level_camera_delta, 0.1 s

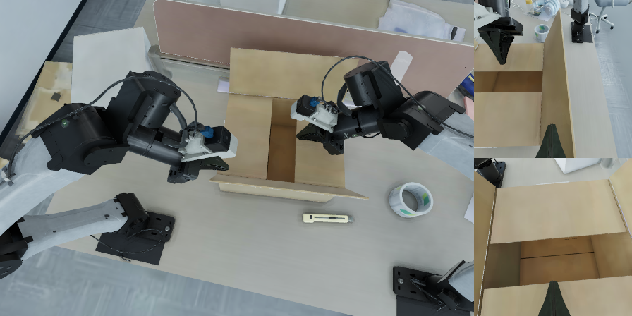R 152 554 271, -68 73 12, 19 2 98, 0. L -29 466 163, 79 61 -12, -13 -2 -99, 0. Camera 749, 0 93 36, 100 0 0

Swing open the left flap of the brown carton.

R476527492499492500500 L499491500501499499500
